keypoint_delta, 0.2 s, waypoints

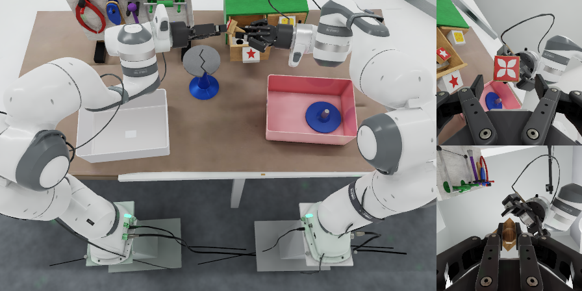R 60 788 709, -99 0 12, -12 -16 -98, 20. L 4 767 702, 96 14 25, 27 -79 -55, 73. Camera 1110, -1 92 38, 100 1 0

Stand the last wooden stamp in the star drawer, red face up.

R500499498498497480503503519 L511504510498502503500492501
